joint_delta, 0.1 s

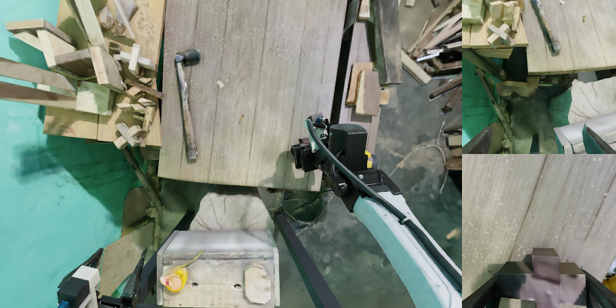R joints 5 140 86 -19 -6 -8, 483 -232 -103, 28 15 -95, 26 -96 -7, 74. L joints -21 50 29 -28 -5 -6, 249 226 106, 65 -14 -74, -22 -98 0, 87. Camera 492 -31 500, -5 4 -100, 0 -100 -4

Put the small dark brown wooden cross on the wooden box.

R535401428503505508459 L500500500500500500501
